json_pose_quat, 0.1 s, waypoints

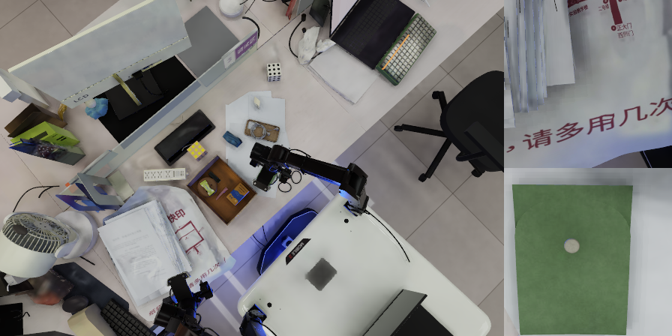R 354 -156 73, -3 13 -99, 97 24 0, 88. L 271 353 180, 33 -13 -94, -42 -91 -2, 87. Camera 307 0 1279, 9 -10 -99, -73 -69 0
{"right": {"position": [0.354, -0.156, 0.073], "rotation": [0.053, -0.613, -0.787, -0.041], "gripper": 0.088}, "left": {"position": [0.271, 0.353, 0.180], "rotation": [0.031, 0.960, -0.214, 0.177], "gripper": 0.087}}

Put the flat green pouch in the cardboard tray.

{"right": {"position": [0.353, -0.157, 0.071], "rotation": [0.054, -0.613, -0.787, -0.041]}, "left": {"position": [0.271, 0.351, 0.178], "rotation": [0.035, 0.963, -0.207, 0.170], "gripper": 0.088}}
